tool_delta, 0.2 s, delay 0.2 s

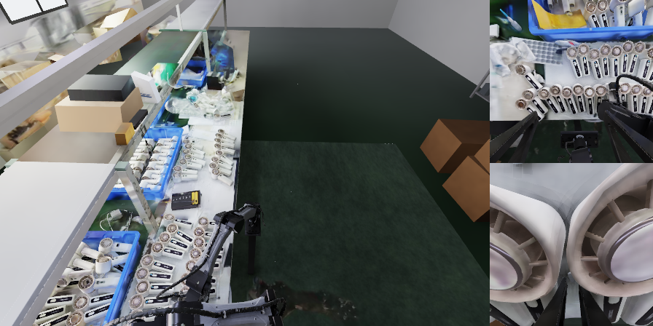R -186 1117 316, -11 99 1, 2 -1 100, 18. L -250 825 132, -45 89 3, 4 -1 100, 93. Camera 1137, 0 68 73, 100 0 0

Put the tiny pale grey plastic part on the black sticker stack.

R497501513502500500501
